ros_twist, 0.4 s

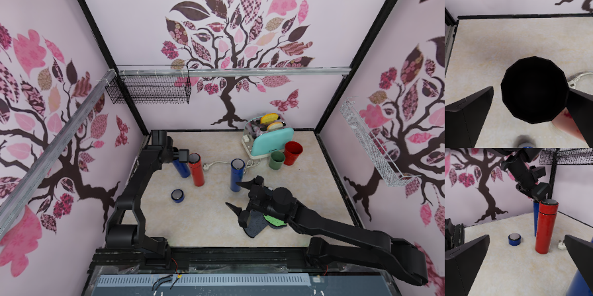R 178 15 252, 45 87 -18, 89 -46 0, 86. L 408 295 194, 63 -2 -77, -3 -100 0, 76. Camera -113 51 881, 63 0 -77, -1 -100 -1

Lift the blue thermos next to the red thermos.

right_twist: {linear: {x: 0.000, y: 0.000, z: 0.000}, angular: {x: 0.00, y: 0.00, z: 0.00}}
right_gripper: {position: 0.086}
left_twist: {linear: {x: -0.136, y: 0.004, z: 0.179}, angular: {x: 0.02, y: -0.01, z: 0.00}}
left_gripper: {position: 0.081}
